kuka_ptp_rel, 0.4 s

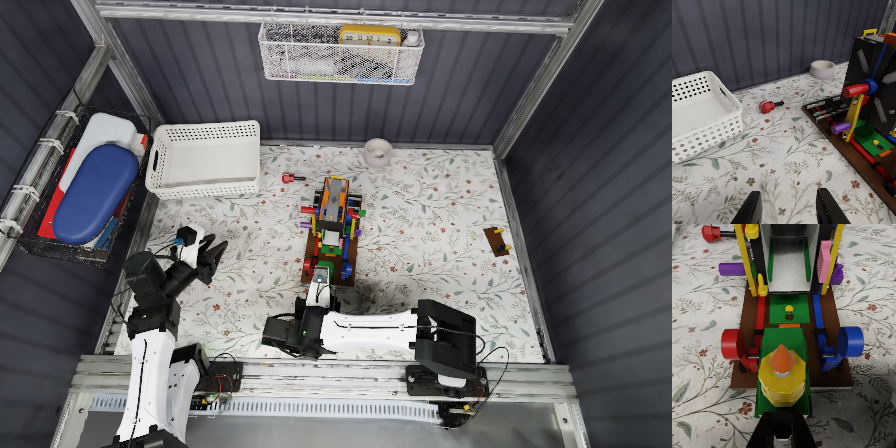R joints 81 105 70 -49 57 84, 191 11 117, 83 -7 -55, -10 -99 -2, 12. L joints 17 39 23 -5 44 17, 274 261 202, 84 -49 -24, -51 -86 -1, 34. Camera -100 -15 981, 48 -1 -88, 2 -100 2

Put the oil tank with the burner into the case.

R: PTP_REL {A1 -2.11, A2 -0.86, A3 -1.04, A4 4.07, A5 -0.34, A6 -4.46}
R: GRIP(0.0)
L: GRIP(33.4)
